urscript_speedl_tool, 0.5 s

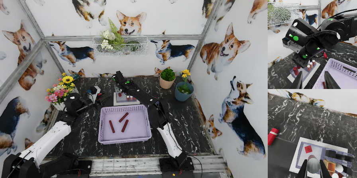R -98 739 631, -22 74 63, 94 -1 34, 21. L -162 595 448, 75 11 65, 65 6 -76, 38. Camera 889, 0 77 64, 100 0 0

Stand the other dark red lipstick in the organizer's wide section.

speedl(in_tool([-0.016, 0.000, 0.017, 0.00, 0.00, 0.00]), a=5) # right
rq_move(227) # right
speedl(in_tool([0.000, 0.000, 0.000, 0.00, 0.00, 0.00]), a=5) # left
rq_move(150) # left
